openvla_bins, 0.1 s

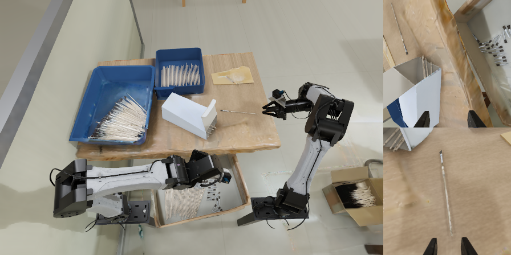R 352 -84 966, -81 10 58, 24 -84 48, 25. L 46 120 762, 30 -16 94, -30 92 25, 39. Camera 861, -2 -49 -87

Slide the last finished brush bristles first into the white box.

123 129 134 128 124 125 69 128 128 128 128 128 128 108
